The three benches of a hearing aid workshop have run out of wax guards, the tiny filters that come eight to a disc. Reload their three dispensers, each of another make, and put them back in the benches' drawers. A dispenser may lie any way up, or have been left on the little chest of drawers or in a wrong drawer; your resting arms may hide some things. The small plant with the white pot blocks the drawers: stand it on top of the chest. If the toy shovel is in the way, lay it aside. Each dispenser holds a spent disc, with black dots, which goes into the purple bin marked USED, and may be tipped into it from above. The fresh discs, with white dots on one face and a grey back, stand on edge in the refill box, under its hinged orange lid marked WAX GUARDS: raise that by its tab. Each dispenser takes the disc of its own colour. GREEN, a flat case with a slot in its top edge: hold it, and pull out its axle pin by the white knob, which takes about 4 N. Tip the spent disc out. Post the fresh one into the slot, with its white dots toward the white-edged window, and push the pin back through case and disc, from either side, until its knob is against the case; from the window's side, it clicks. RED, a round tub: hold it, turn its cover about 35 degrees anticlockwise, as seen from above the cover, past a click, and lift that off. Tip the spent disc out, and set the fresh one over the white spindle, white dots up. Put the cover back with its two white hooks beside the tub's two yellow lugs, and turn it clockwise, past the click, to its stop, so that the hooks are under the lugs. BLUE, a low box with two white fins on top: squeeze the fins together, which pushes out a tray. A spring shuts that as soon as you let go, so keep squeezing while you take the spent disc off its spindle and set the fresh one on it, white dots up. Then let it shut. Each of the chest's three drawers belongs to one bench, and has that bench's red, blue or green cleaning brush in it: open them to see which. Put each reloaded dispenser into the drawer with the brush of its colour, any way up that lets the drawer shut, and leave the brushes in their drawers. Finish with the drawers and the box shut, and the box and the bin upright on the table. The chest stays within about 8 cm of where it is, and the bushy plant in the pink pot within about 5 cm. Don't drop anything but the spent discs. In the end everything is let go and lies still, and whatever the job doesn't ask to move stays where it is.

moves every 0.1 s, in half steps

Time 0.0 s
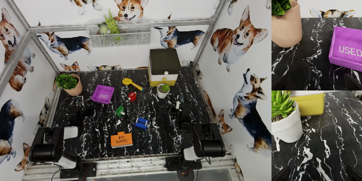C556 R564728375502550586600503497093 L406720373491540591600502509094

R481490517512494499500 L519514473478494499500
R462478534524486497500 L537528444456490496500
R448474542532482497500 L559526425440488497492
R446462546536480498500 L564518419434484497492
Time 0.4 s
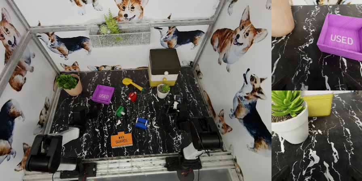C556 R559729378497547588600503502093 L415722367493555583600502507089

R448458544538482498500 L566522413426482501500
R448460542536482498500 L562532401420482502500
R448466540532482497500 L567520395420482500492
R452466538530484497500 L569502393422484499492
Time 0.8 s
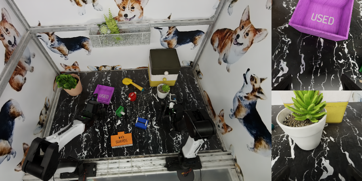C556 R553730381491539592600501510093 L429722359495576564600501506083

R458472534526486499500 L573492393422484499500
R463480528520486499500 L571488391420486500500
R473482521514490499500 L571488389418488498492
R481480515512492499500 L569486387416488498492
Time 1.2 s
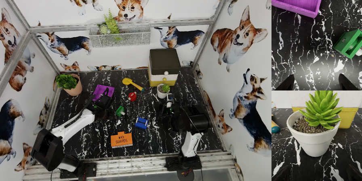C556 R548730385486533593599500515093 L448718349498594533600500507074

R487478511512496501500 L565486389412490496500
R490484508510496500500 L561486393412492496500
R490486508508496500500 L553492398412494496492
R492488506506496500500 L546494402412496498492
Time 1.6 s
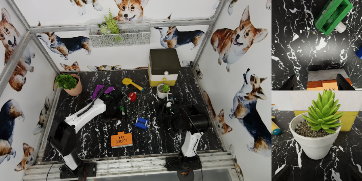C556 R547728386485531594599500516093 L461717340503600497600497508066

R492488506506496500500 L536498412416496498491
R494492504 L530498419420496498494
R496496502 L517500433432496501494
L512500446444496501500
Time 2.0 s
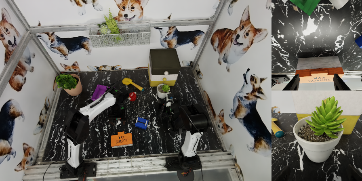C556 R546727386484528595599500517093 L468720334505595469599497510058

L502492458460498504500
L494486466472498505500
L487482469480498505500
L485482473484498505500
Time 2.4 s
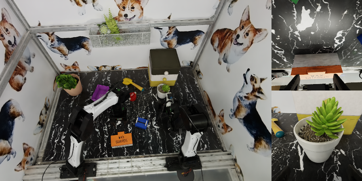C556 R546727386483528595598500517093 L470721332506591459599498511057

L485484475486500505500
L485484477486500505500
L487486479488500505500
L489490483490498506500
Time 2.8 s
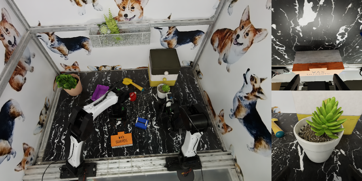C556 R546727386483528595598500517093 L469720330506590456599499511057

L493494488492500504500
L494498492
hold
hold
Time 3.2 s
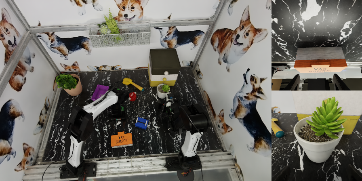C556 R546727386483528595598500517093 L468719328505588453599501511057

hold
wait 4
R499506516496502498500 L514512495502494498500
R497512530 L527522489504490496500
R494514544 L527536477504490496500
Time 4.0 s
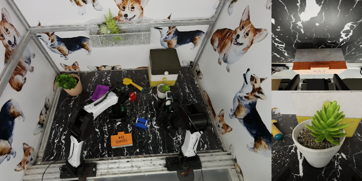C556 R545727390483527595598500517093 L468721327505588452599501513057

R492518546494500498500 L523540471504492498500
R492518546494500498500 L515534469504496498500
R490514548 L509526472504498498500
R492510546 L509510484506498496500
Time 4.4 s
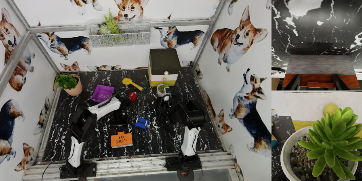C556 R544727399483527595598500517093 L469729322503586449599504513057

R492508544496500500500 L510496494508498496500
R495508526 L510490500508498496500
R498512510 L508490500508498496500
R500516496 L508490498508498496500
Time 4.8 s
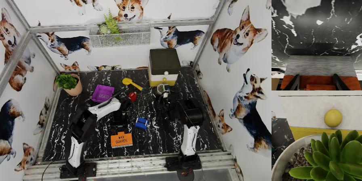C556 R543727404483527595598500517093 L469729321504586450599504513057

R500512496 L508490498506498496500
R500510496 L506488498506498496474
R500510496 L504490498504498498473
R500508496 L500494498502498498486
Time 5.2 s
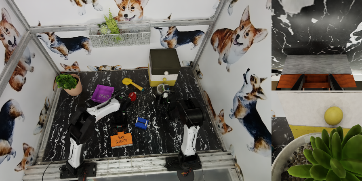C556 R543728403483528594598500517093 L470728321506588453599501514040

R500506498 L498496498500500500491
R500504498 L498496498498500500491
L500496498498500500491
R500502498500502500471 L500496498
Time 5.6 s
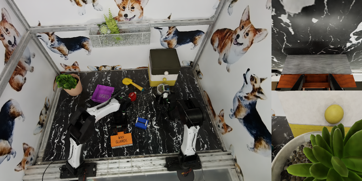C556 R543728403483529594598500517087 L470728321506588453599501514040

R500502498500502500471 L498496498
R500502498500500500483
R500502498500500500483
R500502498500500500483
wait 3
L500498498
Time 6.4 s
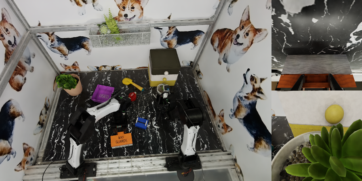C556 R543728403483529594598500517081 L470728321506588453599501514040

hold
hold
hold
hold
hold
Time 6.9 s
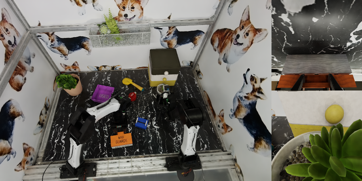C556 R543728403483529594598500517081 L470728321506588453599501514040

hold
hold
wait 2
R502476490496500500490 L502488508526498503490
R505452480494500498490 L501476518550496508490
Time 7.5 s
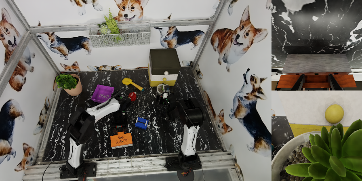C556 R543728403483529594598500518081 L470728321506588453599501514040

R503430470490500498490 L499474518565496513490
R503410472490500498490 L497478518569494515490
R501380488496500500490 L497488518569490517490
R500366498498500500490 L497492522571488515490
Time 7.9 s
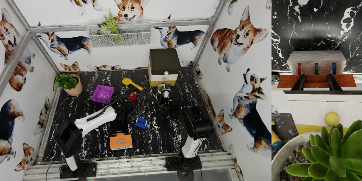C556 R544720396484539591598499518081 L471721318500598482599503512040

R500348506 L497486522575486513490
R499334512 L497480524578486511490
R500318510508500502490 L499476524580486510490
R500312506508502502490 L501476522582486510490
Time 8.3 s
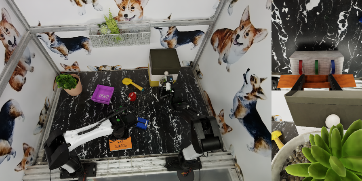C556 R543700398484541590598499518081 L470717314494599511599505513040

R502314510510502502490 L501476520584486508490
R503318514512502503490 L499472518584484506490
R505338524514500505490 L499470518586484504490
R509354532514500505490 L497472514584486504490
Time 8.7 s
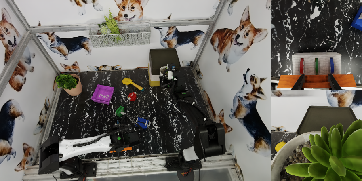C556 R543680401484539591598499518081 L471714310489592537599506514040

R512378555516500505490 L498472510584488500490
R511402577516500505490 L500472508584488498490
R514426591514500503490 L502476504582492498490
R514432595514500503490 L508482504580494500490
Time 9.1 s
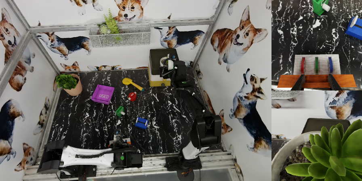C556 R543671414484538591598500518081 L471712304486575565599504516040

R514426599518500503490 L512492503572500503490
R514416601522500503490 L518498503562504503490
R514420599522498503490 L516500511546504500490
R514428595520498501490 L513502519532502499490
